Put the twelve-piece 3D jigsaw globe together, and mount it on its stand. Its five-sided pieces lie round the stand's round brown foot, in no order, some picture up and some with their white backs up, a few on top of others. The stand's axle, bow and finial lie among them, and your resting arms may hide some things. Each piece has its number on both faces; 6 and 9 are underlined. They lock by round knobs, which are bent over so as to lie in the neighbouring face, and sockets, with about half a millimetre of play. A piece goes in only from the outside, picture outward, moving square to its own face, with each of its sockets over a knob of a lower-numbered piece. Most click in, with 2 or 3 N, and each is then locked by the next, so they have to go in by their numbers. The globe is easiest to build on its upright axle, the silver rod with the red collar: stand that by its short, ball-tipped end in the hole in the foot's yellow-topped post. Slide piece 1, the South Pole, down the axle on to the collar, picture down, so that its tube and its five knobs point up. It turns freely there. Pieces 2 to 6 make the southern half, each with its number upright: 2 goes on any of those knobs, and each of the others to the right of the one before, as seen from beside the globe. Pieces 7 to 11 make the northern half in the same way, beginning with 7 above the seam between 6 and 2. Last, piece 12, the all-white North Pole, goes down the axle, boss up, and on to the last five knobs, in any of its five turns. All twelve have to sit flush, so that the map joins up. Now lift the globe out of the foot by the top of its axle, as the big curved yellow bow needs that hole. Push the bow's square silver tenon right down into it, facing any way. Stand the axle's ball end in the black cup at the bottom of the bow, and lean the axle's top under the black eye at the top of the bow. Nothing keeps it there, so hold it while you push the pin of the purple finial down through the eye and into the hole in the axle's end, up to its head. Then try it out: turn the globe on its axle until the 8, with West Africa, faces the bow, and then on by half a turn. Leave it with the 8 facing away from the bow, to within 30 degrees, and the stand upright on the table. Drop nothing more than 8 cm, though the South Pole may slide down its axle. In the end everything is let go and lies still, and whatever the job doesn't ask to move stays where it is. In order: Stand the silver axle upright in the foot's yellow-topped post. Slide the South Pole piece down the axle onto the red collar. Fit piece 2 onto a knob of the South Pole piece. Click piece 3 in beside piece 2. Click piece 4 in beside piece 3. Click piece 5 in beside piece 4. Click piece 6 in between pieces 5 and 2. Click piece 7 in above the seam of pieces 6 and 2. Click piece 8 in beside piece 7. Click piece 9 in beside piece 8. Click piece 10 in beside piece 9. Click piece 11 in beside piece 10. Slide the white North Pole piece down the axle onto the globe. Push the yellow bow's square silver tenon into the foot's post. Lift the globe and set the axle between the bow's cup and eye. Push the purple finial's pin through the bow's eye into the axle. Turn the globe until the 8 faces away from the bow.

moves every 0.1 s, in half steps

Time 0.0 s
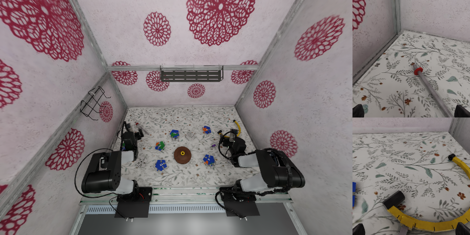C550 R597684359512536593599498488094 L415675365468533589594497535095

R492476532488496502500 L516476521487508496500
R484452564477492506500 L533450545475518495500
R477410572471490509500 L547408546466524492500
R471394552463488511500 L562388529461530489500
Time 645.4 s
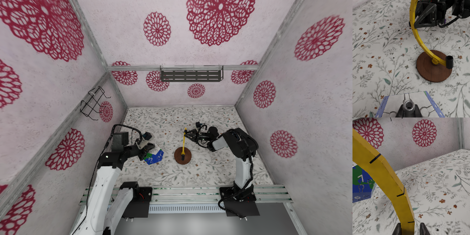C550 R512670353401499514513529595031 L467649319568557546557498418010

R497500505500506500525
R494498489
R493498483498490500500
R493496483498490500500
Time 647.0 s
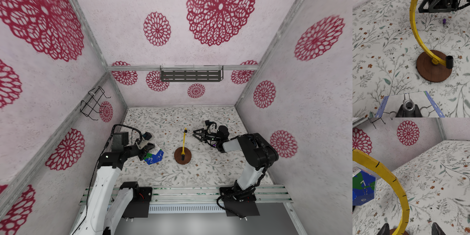C550 R528666352403506525525548584044 L467649319568557546557498418010

R531494502444524496500
R531502502442526497500
R534510506442526495500
R534514508444526494500
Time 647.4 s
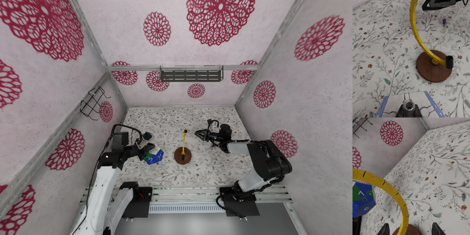C550 R532666352408517534537566565044 L467649319568557546557498418010

R535516512446526494500
R534514518448526495500
R533510524450528495500
R532504529454528494500
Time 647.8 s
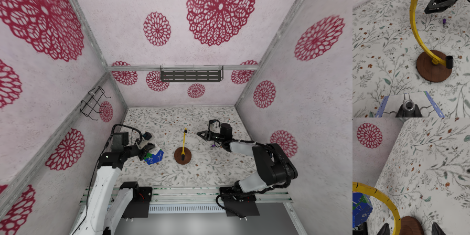C550 R537672354414532539547579539044 L467649319568557546557498418010

R534502530454528494500
R535504532457528496500
R538506531457528496500
R538510529454528494500
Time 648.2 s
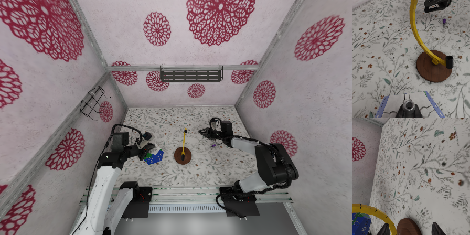C550 R542674358420543542554583518044 L467649319568557546557498418010

R540516527452526495500
R539524525450526493500
R542530517450528493500
R541528511450528491500
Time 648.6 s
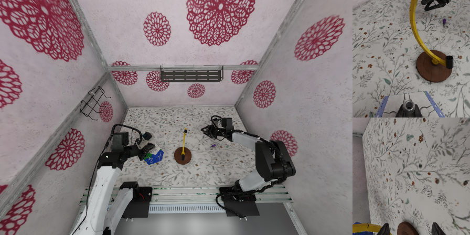C550 R549678363429557541558580488044 L467649319568557546557498418010

R542524504450528491500
R543520504450528493500
R546518497450528491500
R547518491450528491500
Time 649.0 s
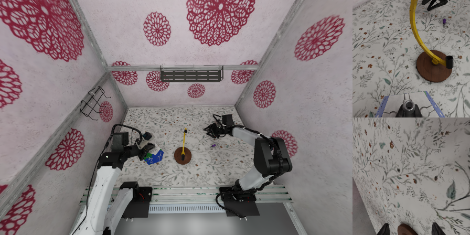C550 R555681364438570535559571463044 L467649319568557546557498418010

R546516483450528491500
R545514479450528491500
R546510473447528490500
R547508471447528490500
